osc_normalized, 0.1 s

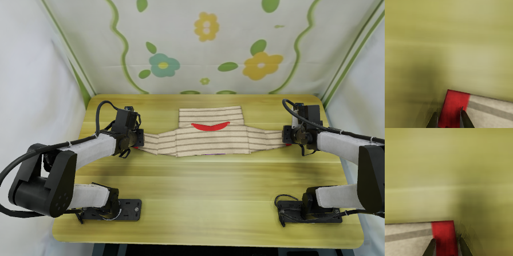R 290 -319 18, 53 -3 -85, -5 -100 0, 19. L 276 286 17, 53 3 -85, 6 -100 0, 19. Camera -165 33 837, 51 3 -86, 2 -100 -2

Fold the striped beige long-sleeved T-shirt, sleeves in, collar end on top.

[0.000, 0.000, 0.000, 0.006, 0.000, 0.001, 0.62, 0.000, 0.000, 0.000, 0.004, 0.006, 0.003, 0.64]
